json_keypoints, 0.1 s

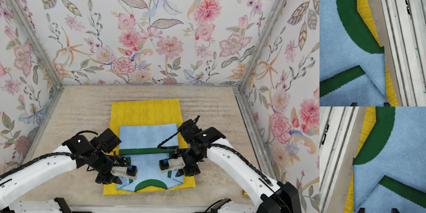R 149 -133 142, -13 42 -90, 95 30 1, 24. L 121 84 137, -12 -41 -91, -98 20 4, 24. Camera -133 -64 877, 64 0 -77, 0 -100 0
{"right": {"points": [163.7, -182.8, 249.9, 127.6, -139.4, 141.8, 169.6, -126.2, 142.0]}, "left": {"points": [136.4, 132.9, 245.2, 99.9, 88.6, 137.6, 143.0, 79.7, 135.7]}}

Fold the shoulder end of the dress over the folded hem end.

{"right": {"points": [156.8, -183.5, 251.2, 108.3, -142.4, 147.4, 146.5, -129.9, 142.4]}, "left": {"points": [136.8, 132.8, 249.0, 92.9, 87.3, 145.0, 132.0, 79.1, 139.9]}}
